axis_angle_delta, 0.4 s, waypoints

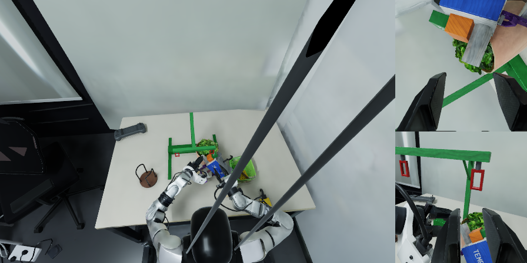R 308 -62 286, 90 42 12, 41 -91 8, 21. L 408 14 184, 78 -51 -36, -9 48 -87, 49. Camera -59 41 1023, 62 -3 -78, -6 -100 -1

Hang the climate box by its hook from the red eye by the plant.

right position: 0.0 0.0 0.0; rotation: 0.94 -0.25 -0.22 0.1; gripper: 2.2
left position: 1.3 -1.5 -0.7; rotation: 0.92 0.39 -0.01 24.7; gripper: 5.0
